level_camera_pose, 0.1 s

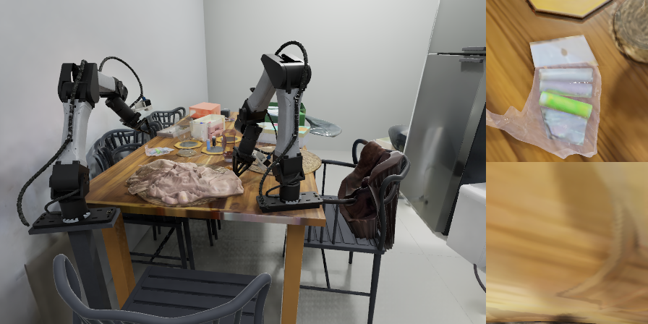R -27 428 955, -36 93 -12, 28 -1 -96, 26. L -447 325 1197, 42 80 43, 73 -1 -69, 93. Camera 451, 0 37 93, 100 0 0
R493607489464593488528499404026 L388581549542580543573499431093

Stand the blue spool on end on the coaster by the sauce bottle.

R493608489465593488528499404020
